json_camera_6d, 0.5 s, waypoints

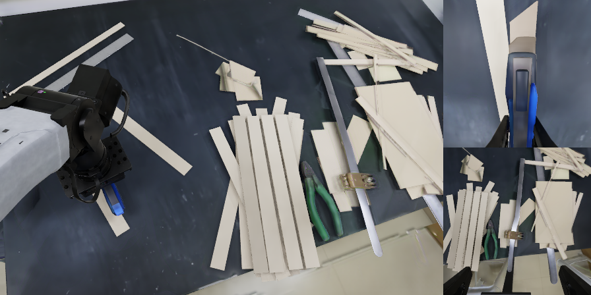R 333 -46 395, -20 -2 98, 97 -15 20, 95. L -211 59 563, -14 37 92, 85 -43 31, 25. Camera 599, 11 -44 -89
{"right": {"position": [0.333, -0.046, 0.395], "rotation": [-0.143, -0.988, -0.054, 0.969, -0.151, 0.195], "gripper": 0.095}, "left": {"position": [-0.211, 0.059, 0.563], "rotation": [-0.510, -0.821, 0.256, 0.849, -0.432, 0.305], "gripper": 0.025}}

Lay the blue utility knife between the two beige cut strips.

{"right": {"position": [0.333, -0.046, 0.395], "rotation": [-0.143, -0.988, -0.054, 0.969, -0.151, 0.196], "gripper": 0.095}, "left": {"position": [-0.187, 0.063, 0.598], "rotation": [-0.570, -0.793, 0.216, 0.804, -0.484, 0.346], "gripper": 0.014}}
